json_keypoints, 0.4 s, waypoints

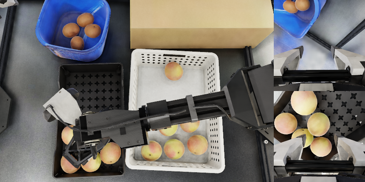R -80 97 77, -1 12 -99, 74 -66 -9, 60. L 246 324 183, 43 -25 -87, -34 85 -41, 61. Camera -127 -1 691, 28 -3 -96, -1 -100 2
{"right": {"points": [-78.7, 83.0, 196.6, -110.3, 123.4, 81.0, -50.6, 70.1, 73.9]}, "left": {"points": [193.5, 354.0, 286.5, 231.9, 358.2, 165.9, 259.3, 290.1, 199.2]}}

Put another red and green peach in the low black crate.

{"right": {"points": [-69.9, 32.7, 246.5, -104.5, 67.4, 129.8, -38.5, 21.0, 124.4]}, "left": {"points": [193.4, 354.2, 286.5, 231.8, 358.3, 166.0, 259.1, 290.3, 199.2]}}
